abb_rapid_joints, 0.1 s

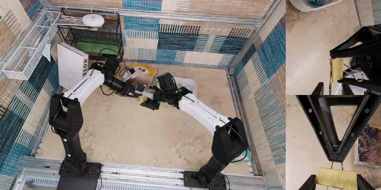R joints 36 99 79 -30 -25 -37, 332 18 181, 21 68 -70, 98 -19 11, 52. L joints -16 108 94 -63 53 4, 344 65 198, -11 -80 -59, -38 -52 77, 24. Camera -99 0 928, 52 3 -85, 8 -100 1
T_ROB_R: MoveAbsJ [35.8,99.0,78.5,-29.6,-24.8,-37.3], vmax, fine, tool0;
T_ROB_R: g_MoveTo 51.6;
T_ROB_L: MoveAbsJ [-15.8,108.5,93.5,-62.5,53.2,4.0], vmax, fine, tool0;
T_ROB_L: g_MoveTo 24.5;

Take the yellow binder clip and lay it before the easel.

T_ROB_R: g_MoveTo 38.0;
T_ROB_L: MoveAbsJ [-16.4,108.8,91.6,-60.0,53.7,2.0], vmax, fine, tool0;
T_ROB_L: g_MoveTo 24.1;
